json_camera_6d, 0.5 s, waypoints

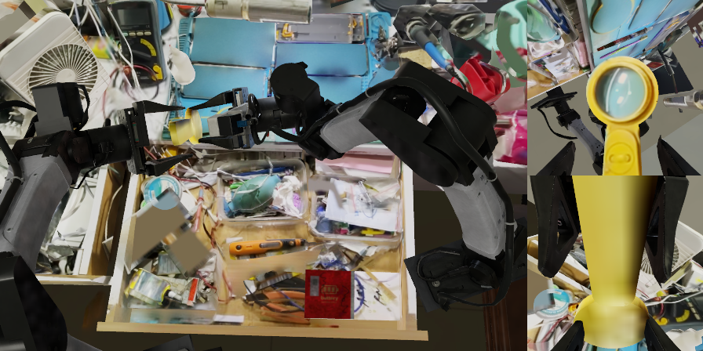R -111 -89 834, -98 11 15, -14 -97 -21, 50. L -135 -70 786, 88 -21 42, -15 -97 -17, 72. Camera 863, -9 -30 -95
{"right": {"position": [-0.111, -0.089, 0.834], "rotation": [-0.120, 0.231, -0.966, -0.142, -0.967, -0.214], "gripper": 0.050}, "left": {"position": [-0.135, -0.070, 0.786], "rotation": [-0.448, -0.087, 0.890, -0.151, -0.974, -0.172], "gripper": 0.072}}

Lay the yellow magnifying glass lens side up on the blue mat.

{"right": {"position": [-0.111, -0.089, 0.834], "rotation": [-0.119, 0.232, -0.965, -0.142, -0.966, -0.215], "gripper": 0.008}, "left": {"position": [-0.136, -0.073, 0.788], "rotation": [-0.449, -0.099, 0.888, -0.151, -0.971, -0.185], "gripper": 0.072}}
